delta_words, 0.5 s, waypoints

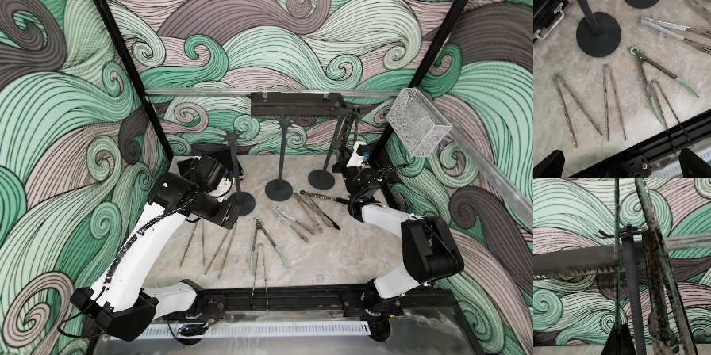R 296 545 615, -11 -23 97, 98 13 14, 2. L -130 567 344, 16 92 37, 92 0 -40, 94. Camera 865, 1 76 65, 100 -1 0

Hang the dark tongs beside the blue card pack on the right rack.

R left 8 up 7 away 5 tipnear 3 cw 4 tipright 1 close 2 L right 0 tipaway 0
